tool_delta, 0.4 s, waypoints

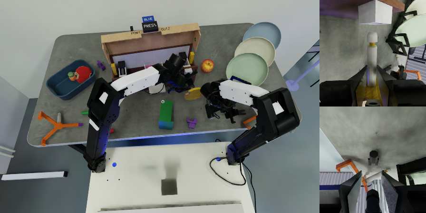R 357 760 385, 69 72 7, -9 -1 100, 33. L 146 703 481, 68 72 17, 70 -70 14, 16. Camera 819, -1 88 47, 100 1 0

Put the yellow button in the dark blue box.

R500500500500500500501 L498504495499502502497
